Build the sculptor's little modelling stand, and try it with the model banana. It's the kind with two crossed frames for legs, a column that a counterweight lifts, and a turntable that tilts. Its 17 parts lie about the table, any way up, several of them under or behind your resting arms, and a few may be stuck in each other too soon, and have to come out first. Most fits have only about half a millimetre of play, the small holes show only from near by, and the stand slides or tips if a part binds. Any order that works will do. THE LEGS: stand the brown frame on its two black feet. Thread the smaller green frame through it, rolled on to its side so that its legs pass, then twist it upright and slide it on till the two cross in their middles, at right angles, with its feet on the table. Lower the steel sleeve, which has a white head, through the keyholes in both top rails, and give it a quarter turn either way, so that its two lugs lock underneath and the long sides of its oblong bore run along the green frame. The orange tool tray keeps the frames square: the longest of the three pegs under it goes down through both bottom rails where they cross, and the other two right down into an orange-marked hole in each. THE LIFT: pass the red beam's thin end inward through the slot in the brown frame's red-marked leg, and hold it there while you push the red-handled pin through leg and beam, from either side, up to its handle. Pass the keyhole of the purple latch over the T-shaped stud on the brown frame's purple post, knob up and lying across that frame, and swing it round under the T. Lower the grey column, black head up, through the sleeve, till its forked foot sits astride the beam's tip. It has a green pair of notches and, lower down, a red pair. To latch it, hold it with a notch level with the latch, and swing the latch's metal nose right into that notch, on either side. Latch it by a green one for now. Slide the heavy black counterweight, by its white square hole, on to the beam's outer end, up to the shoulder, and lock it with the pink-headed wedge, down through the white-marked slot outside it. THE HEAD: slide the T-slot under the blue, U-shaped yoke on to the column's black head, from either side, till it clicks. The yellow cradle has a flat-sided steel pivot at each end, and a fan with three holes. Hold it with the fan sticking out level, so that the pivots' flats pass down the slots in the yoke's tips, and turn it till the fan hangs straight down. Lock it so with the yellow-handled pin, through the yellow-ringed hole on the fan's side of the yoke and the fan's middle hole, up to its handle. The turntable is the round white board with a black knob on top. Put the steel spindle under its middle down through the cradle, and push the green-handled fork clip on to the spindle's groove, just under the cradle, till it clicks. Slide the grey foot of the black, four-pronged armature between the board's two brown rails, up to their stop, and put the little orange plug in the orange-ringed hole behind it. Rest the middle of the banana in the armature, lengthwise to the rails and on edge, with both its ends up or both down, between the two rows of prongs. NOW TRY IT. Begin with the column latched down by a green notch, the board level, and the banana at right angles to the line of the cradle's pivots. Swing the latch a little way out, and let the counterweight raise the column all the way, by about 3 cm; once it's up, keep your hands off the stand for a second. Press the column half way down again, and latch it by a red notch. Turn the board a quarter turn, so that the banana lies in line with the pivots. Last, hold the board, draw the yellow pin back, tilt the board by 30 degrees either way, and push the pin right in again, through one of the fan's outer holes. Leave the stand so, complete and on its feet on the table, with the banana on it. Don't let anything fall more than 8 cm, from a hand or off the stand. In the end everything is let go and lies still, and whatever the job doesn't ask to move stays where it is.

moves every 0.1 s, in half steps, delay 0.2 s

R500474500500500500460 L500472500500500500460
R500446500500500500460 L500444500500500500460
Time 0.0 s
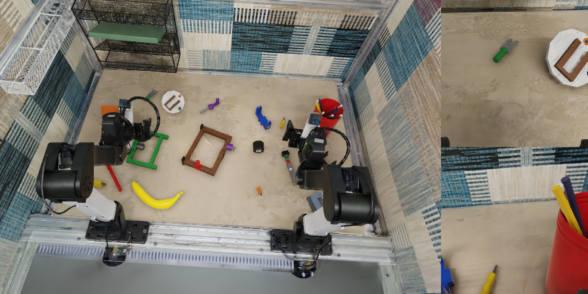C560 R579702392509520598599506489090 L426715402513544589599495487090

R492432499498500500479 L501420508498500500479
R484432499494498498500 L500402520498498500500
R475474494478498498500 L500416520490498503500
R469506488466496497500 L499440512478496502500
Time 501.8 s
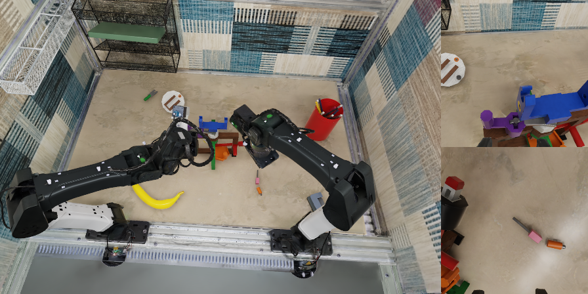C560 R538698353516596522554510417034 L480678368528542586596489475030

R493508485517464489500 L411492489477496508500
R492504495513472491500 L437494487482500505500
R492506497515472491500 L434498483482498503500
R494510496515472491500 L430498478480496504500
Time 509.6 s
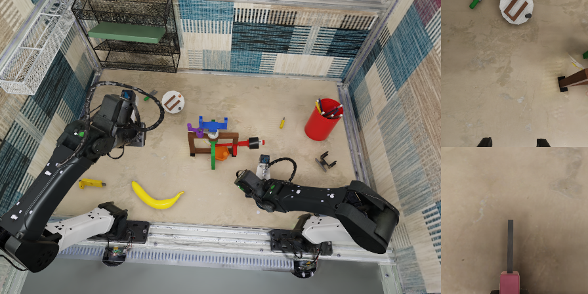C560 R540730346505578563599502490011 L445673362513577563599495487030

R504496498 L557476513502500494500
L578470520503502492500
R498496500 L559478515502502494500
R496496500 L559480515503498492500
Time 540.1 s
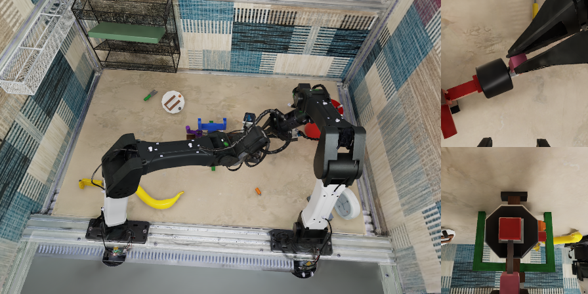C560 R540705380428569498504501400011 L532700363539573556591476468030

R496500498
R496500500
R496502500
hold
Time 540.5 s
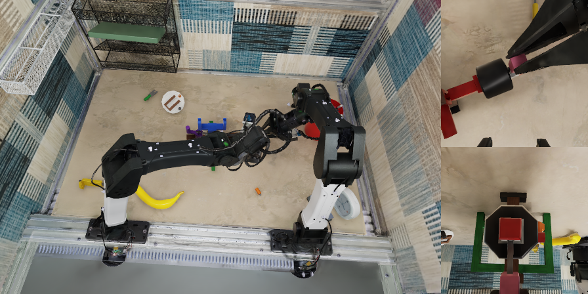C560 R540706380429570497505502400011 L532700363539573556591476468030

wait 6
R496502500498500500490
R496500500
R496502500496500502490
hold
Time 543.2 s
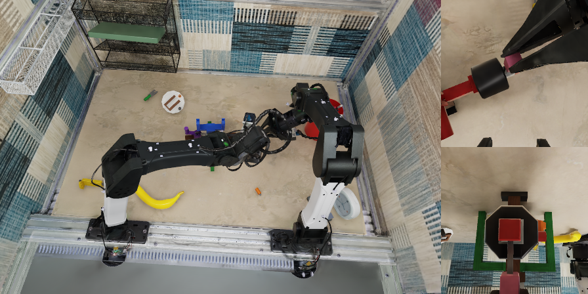C560 R539706381427568497506502400011 L532700363539573556591476468030

R518550495494500494490
R517548493496500494490
R515548493500500494490
R513546491499498488490
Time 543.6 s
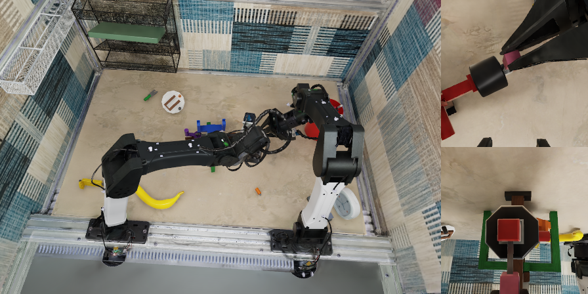C560 R539706381425567498505503400011 L532700363539573556591476468030

R509544491499498482490
R511536493497498484490
R514534495495500486490
R518530497495502488490
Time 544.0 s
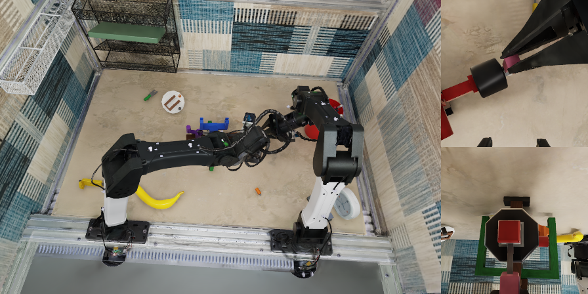C560 R539708381425566498506503400011 L532700363539573556591476468030

R518528497495502490490
R518528497495502490490
R516526495495502490490
R516526495495502490490
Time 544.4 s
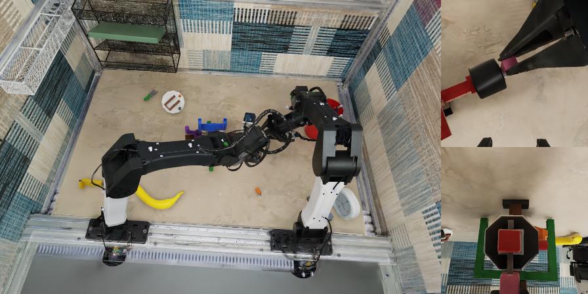C560 R539709381426567497506503400011 L532700363539573556591476468030

R516526495495502490490
R516524495495502490490
R514520495495502492490
R514520497495502492490
R514520495495502492490
R514520495495502492490
R514520495495502492490
R514520495495502492490
R514520497495502492490
R514520495495502492490
R514520495495502492490
R514520495495502492490
R508512497498500494521
R504504500500500498521
R504504500500500498517
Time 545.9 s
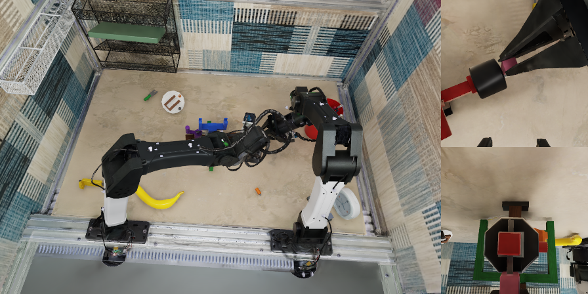C560 R539709381426567497506503400011 L532700363539573556591476468030

R506490504
R509482507508502499500
R509482507508502499500
R517474509508502497500
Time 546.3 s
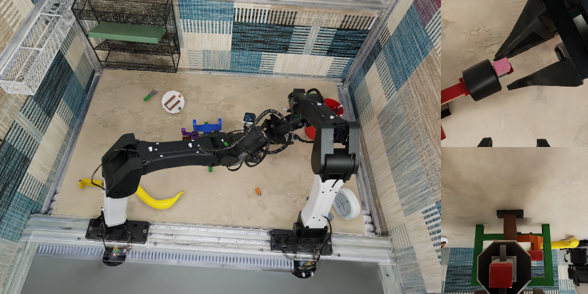C560 R538712380427568494507499400031 L532700363539573556591476468030

R525466510508504497500
R543446511508504495500
R561424513508504495500
R553432514508504495500
R536452503506502498500
R517474491
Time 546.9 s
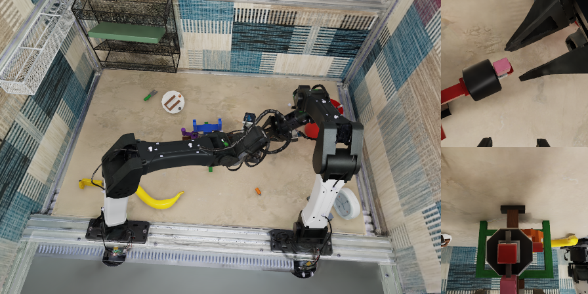C560 R543708382428569496506501400031 L532700363539573556591476468030

R509478493
R510480499
R510480501
R508480503
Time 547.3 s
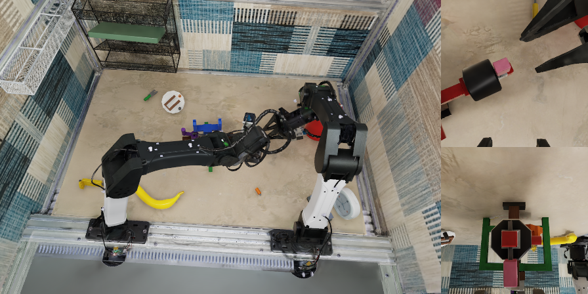C560 R545706381428569496506500400031 L532700363539573556591476468030

R506480504
R506482506506502500500
R506486504
R502494504
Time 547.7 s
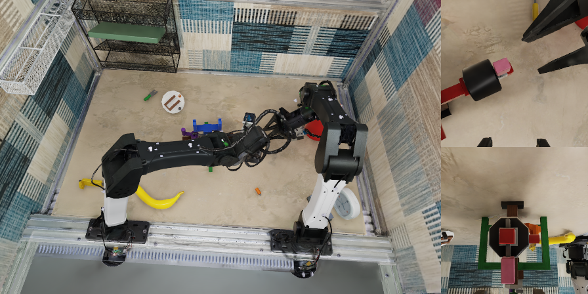C560 R545704381428569496506501400031 L532700363539573556591476468030

hold
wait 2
L465468491498496500500
L428438484498492500500
L404424482496488500500
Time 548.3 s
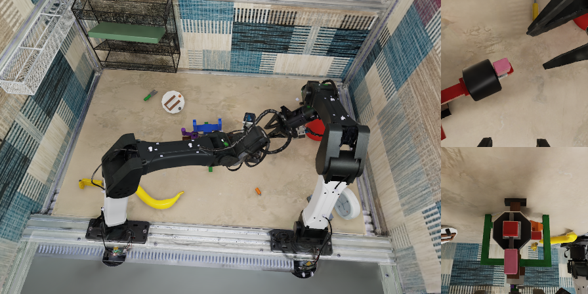C560 R546703381428570497506502400031 L532700363539573556591476468030

L401414488496484498500
L405428492496482500500
L422466498496484504500
L414484503493480509500
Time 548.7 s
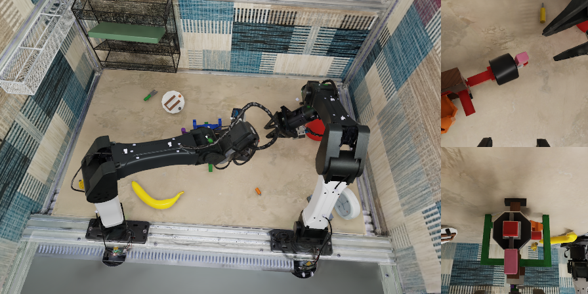C560 R546703381428570497506502400031 L521689359539573556592474471030

L406486504493476509500
L396476504493474507500
L412472503494478504500
L410476503494476504500
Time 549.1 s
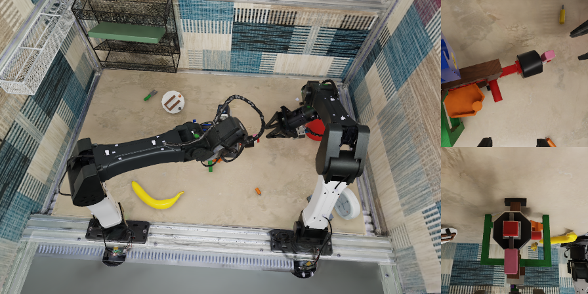C560 R546703381428570498506502400031 L511686359532576556595475480030

L406486504492472505500
L394490504491468507500
L410490503493474507500
L410492503493472507500
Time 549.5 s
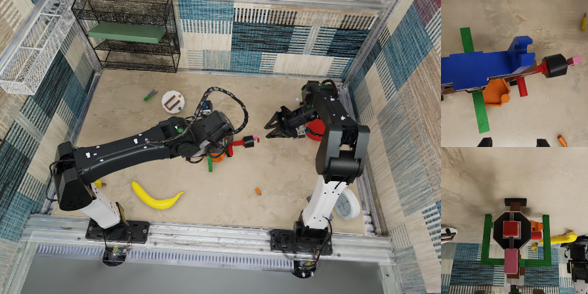C560 R546703381428570498506502400031 L499683359525579556596475492030

L404498502493468507500
L396502502491464507500
L388502501491460507500
L388502499491460507500
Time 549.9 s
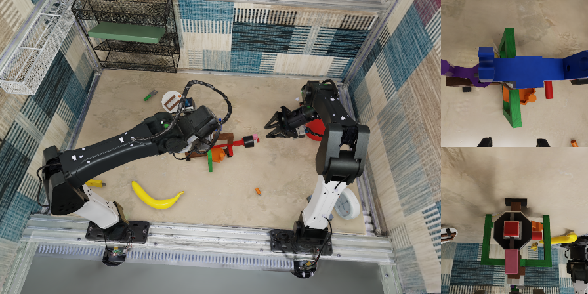C560 R546703381428570498506503400031 L487682360516582556597476506030

L400504498491464509500
L399510496489462511500
L397514494489458511500
L409512493491464509500
